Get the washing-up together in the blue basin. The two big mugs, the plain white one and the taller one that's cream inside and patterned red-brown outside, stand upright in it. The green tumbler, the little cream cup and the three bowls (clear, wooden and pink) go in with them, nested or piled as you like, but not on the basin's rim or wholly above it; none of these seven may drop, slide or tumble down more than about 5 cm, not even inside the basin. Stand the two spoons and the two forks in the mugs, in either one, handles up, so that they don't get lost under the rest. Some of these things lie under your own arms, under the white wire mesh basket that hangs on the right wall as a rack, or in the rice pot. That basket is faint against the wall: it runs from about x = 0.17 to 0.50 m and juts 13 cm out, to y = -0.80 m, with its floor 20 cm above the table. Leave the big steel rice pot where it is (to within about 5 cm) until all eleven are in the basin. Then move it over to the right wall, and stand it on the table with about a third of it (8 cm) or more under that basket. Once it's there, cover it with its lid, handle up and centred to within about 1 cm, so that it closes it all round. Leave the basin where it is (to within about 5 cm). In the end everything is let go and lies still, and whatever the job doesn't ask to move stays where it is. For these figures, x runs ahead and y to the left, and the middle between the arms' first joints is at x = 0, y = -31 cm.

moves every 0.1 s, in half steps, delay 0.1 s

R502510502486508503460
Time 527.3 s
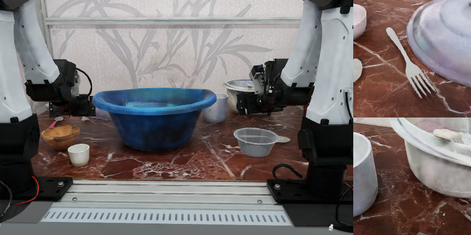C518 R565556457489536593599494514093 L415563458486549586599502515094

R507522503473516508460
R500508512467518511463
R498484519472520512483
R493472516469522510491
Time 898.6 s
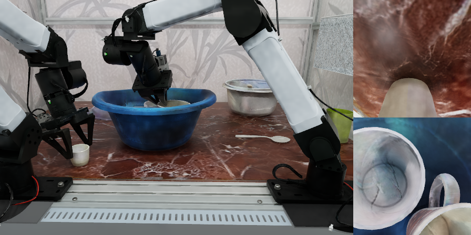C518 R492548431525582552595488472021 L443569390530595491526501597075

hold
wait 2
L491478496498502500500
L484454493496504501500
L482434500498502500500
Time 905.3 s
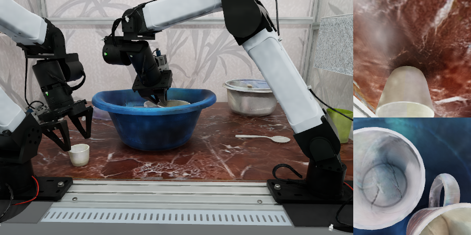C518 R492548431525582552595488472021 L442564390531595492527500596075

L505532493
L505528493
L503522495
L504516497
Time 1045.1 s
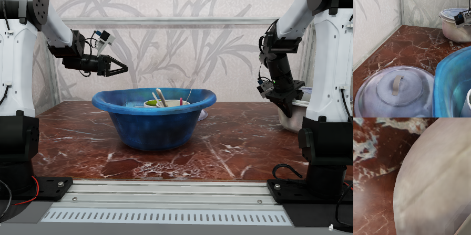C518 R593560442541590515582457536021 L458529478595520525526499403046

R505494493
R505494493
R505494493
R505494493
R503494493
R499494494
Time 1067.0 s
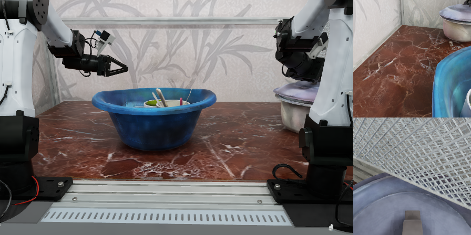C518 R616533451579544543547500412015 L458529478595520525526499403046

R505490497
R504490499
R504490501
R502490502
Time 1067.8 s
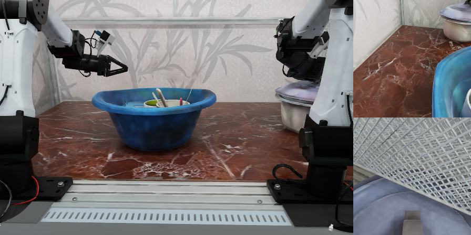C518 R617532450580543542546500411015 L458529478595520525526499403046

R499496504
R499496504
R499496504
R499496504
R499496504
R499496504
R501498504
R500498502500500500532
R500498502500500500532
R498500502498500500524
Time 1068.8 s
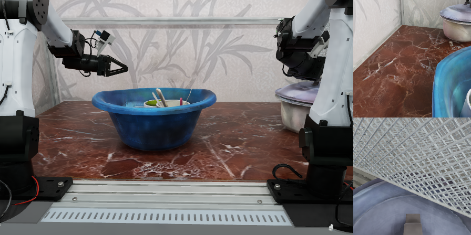C518 R618529451581541542545503411045 L458529478595520525526499403046

R495514497492498502500
R495524495490498502500
R496526493490498502500
R496524493490498502500
R496524493490498502500
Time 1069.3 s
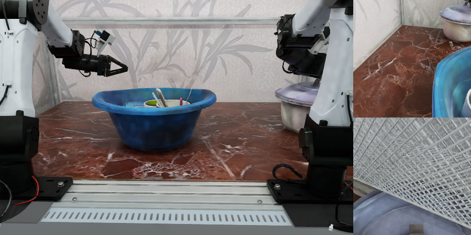C518 R618528451581540542545503411045 L458529478595520525526499403046

R482508481488500502500
R469490468490502502500
R454464464495502503500
R448434466
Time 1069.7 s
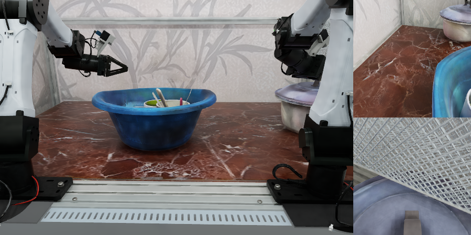C518 R614530448580544541546498411045 L458529478595520525526499403046

R454422473506502499500
R458428476
R475458478
R491478484
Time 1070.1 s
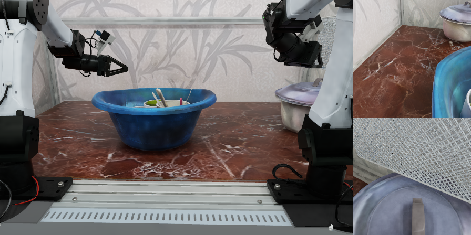C518 R606519446579543543548500412045 L458529478595520525526499403046

R502488487
R502488491
R501486496
R502484498
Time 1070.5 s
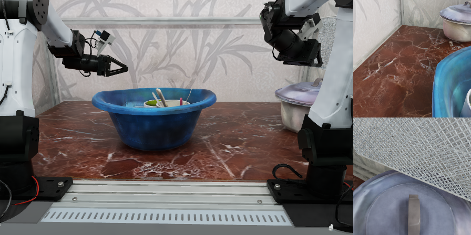C518 R606520444580544541546498411045 L458529478595520525526499403046

R500484500
R500486502
R498490502
R498494500
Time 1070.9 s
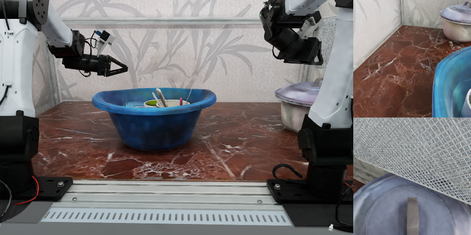C518 R606518444581543541545499411045 L458529478595520525526499403046

hold
hold
hold
hold
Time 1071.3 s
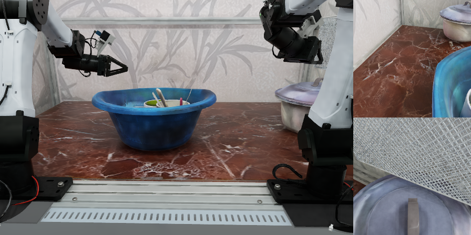C518 R606518444581542541545500411045 L458529478595520525526499403046

hold
hold
hold
hold
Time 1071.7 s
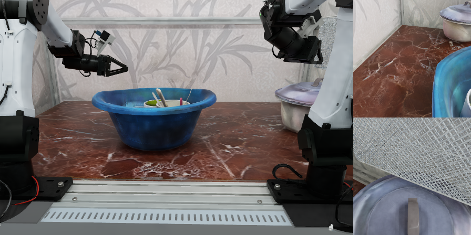C518 R606518444581542541545500411045 L458529478595520525526499403046

hold
hold
hold
hold
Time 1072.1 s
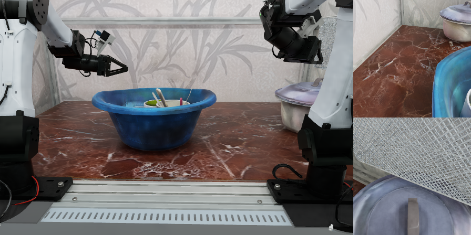C518 R606518444581542541545500411045 L458529478595520525526499403046

hold
hold
hold
hold
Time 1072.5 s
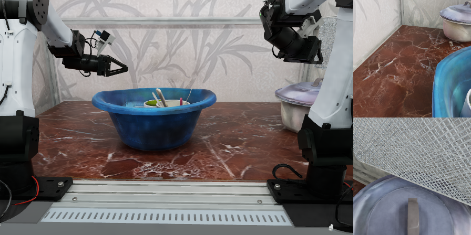C518 R606518444581542541545500411045 L458529478595520525526499403046

done
